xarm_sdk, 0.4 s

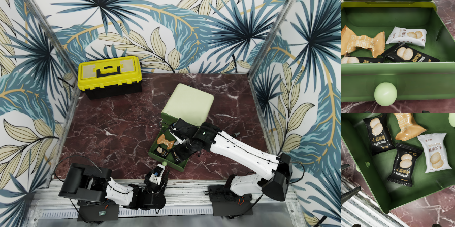R 158 -81 177, 13 21 -97, 60 -79 -9, 58. L 103 11 50, 81 -46 -37, -49 -87 2, 43. Camera -111 -10 962, 50 -2 -86, -3 -100 1
right.set_servo_cartesian([158.1, -81.3, 176.8, -174.9, -13.3, 36.1])
right.set_gripper_position(555)
left.set_servo_cartesian([103.2, 10.8, 49.7, 177.2, -68.4, -26.7])
left.set_gripper_position(414)

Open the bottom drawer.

right.set_servo_cartesian([164.0, -71.4, 126.6, -176.2, -5.5, 27.1])
right.set_gripper_position(548)
left.set_servo_cartesian([103.3, 23.5, 51.0, 180.5, -69.3, -27.4])
